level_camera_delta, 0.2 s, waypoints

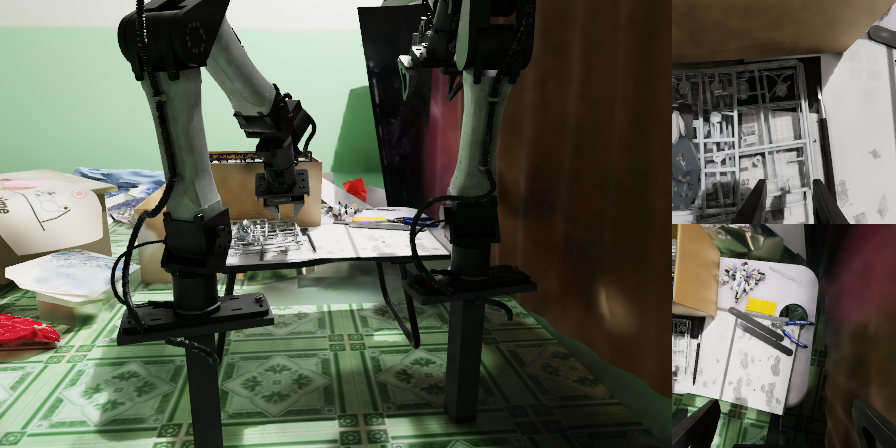R 191 13 1072, -14 87 46, 96 1 27, 94. L -101 245 992, 3 84 54, 99 -8 7, 32. Camera 315, 0 26 97, 100 1 0

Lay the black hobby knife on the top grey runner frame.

R500500500 L530498518507491500492
